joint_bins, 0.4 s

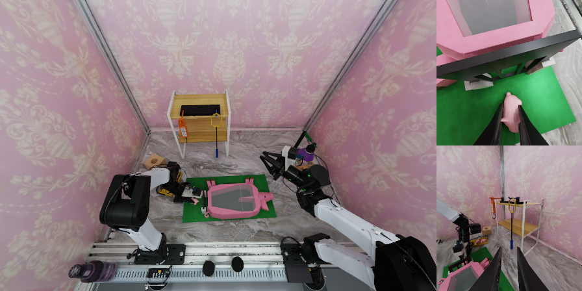R joints 14 66 26 49 -38 6, 308 -125 291, 61 78 12, 79 -62 -1, 25. L joints -3 100 47 -46 36 103, 225 193 26, -15 -58 -80, -97 24 0, 23. Camera -51 64 797, 63 0 -77, 0 -100 0

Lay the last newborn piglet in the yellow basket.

128 128 128 128 128 128 68 137 117 140 101 126 137 59
